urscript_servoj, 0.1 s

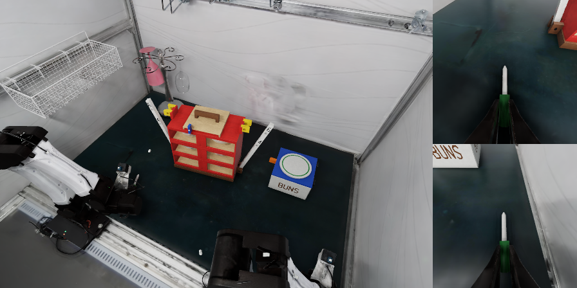R joints -75 76 20 -13 -46 -66, 173 -481 35, 75 -5 -65, -1 -100 7, 16. L joints -68 77 17 -29 -50 -89, 169 223 15, 71 26 -65, 35 -94 1, 16. Camera -134 -299 817, 61 30 -73, 44 -90 0
servoj([-1.3165, 1.3316, 0.3568, -0.2239, -0.7951, -1.1569]) # right
rq_move(211) # right
servoj([-1.1929, 1.3404, 0.2900, -0.5030, -0.8664, -1.5541]) # left
rq_move(212) # left

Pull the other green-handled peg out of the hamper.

servoj([-1.3171, 1.3733, 0.3039, -0.1738, -0.8446, -1.1593]) # right
rq_move(215) # right
servoj([-1.1929, 1.3394, 0.2936, -0.5014, -0.8678, -1.5574]) # left
rq_move(217) # left
